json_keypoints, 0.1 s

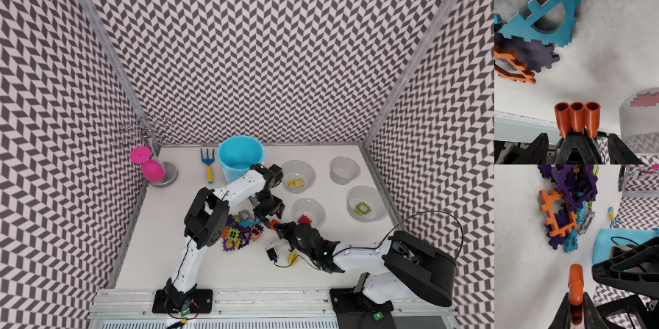R 238 -34 69, 65 58 -50, 36 35 87, 13. L 257 -21 85, -34 -31 -89, 65 -76 1, 58. Camera -103 74 892, 63 1 -78, 0 -100 -1
{"right": {"points": [160.8, -102.8, 129.5, 232.4, -39.5, 55.1, 244.3, -27.9, 83.8]}, "left": {"points": [298.3, 15.8, 191.2, 282.4, -50.7, 85.2, 231.7, 8.7, 84.3]}}

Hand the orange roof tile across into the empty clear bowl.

{"right": {"points": [143.0, -122.1, 133.5, 211.2, -63.4, 53.3, 219.8, -55.0, 69.3]}, "left": {"points": [299.1, 37.2, 210.9, 277.0, -23.6, 101.6, 248.8, 54.1, 95.6]}}
